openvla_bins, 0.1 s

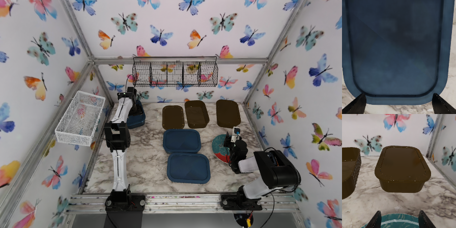R 386 127 924, 18 -60 78, 98 10 -14, 47. L -261 10 1019, -11 41 90, 94 -26 23, 80. Camera 906, 0 -64 -77

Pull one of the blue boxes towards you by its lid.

128 128 128 128 128 128 104 127 133 132 127 128 127 221
